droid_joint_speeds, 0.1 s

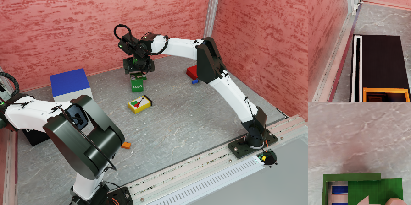R joints 36 140 133 -54 27 42, 514 -26 122, 61 -12 -78, -22 -98 -2, 93. L joints 37 69 52 -16 22 14, 333 479 224, 84 17 -52, 20 -98 0, 40. Camera -322 261 701, 68 -30 -67, -41 -91 -1

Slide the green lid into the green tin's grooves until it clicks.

[-0.02, 0.03, -0.14, 0.18, 0.00, 0.00, 0.00, 0.00, 0.00, 0.00, 0.00, 0.00, 0.00, 0.57]
